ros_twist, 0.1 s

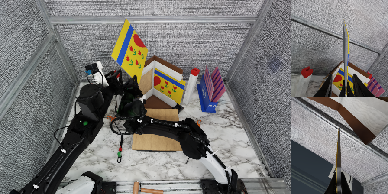R 391 110 372, 95 -22 24, 31 85 -43, 6. L 340 178 448, 96 -27 10, -28 -86 42, 35. Camera -151 66 873, 65 -1 -76, -2 -100 0

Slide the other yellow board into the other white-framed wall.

right_twist: {linear: {x: -0.005, y: 0.017, z: -0.019}, angular: {x: 0.00, y: 0.02, z: 0.05}}
right_gripper: {position: 0.000}
left_twist: {linear: {x: 0.000, y: 0.000, z: 0.000}, angular: {x: 0.00, y: 0.00, z: 0.00}}
left_gripper: {position: 0.034}
